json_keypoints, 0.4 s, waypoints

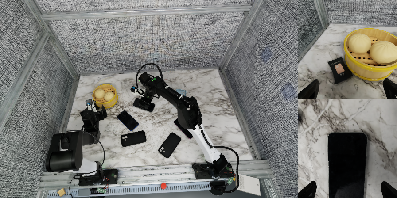R 439 45 53, 14 30 -95, 91 -41 0, 94. L 378 353 99, 91 21 -36, 21 -98 -4, 94. Camera -117 21 921, 55 -1 -83, -5 -100 -3
{"right": {"points": [422.3, 9.1, 166.3, 386.6, 68.2, 52.7, 490.8, 20.9, 53.0]}, "left": {"points": [269.1, 328.4, 142.3, 390.3, 297.5, 97.0, 366.4, 409.3, 101.5]}}

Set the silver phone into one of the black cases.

{"right": {"points": [422.2, 13.3, 138.8, 386.3, 72.5, 25.3, 489.6, 23.4, 24.7]}, "left": {"points": [269.2, 328.4, 142.5, 390.4, 297.5, 97.2, 366.5, 409.3, 101.7]}}
